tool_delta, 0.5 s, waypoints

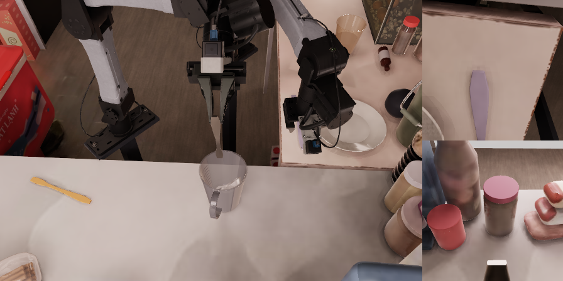R -12 453 405, -6 41 -91, -100 1 6, 15. L 200 699 580, 3 99 14, -100 3 -2, 57. Camera 777, -4 79 62, 100 4 0

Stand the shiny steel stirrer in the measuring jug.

R508499493497512504485 L494487509498496504501
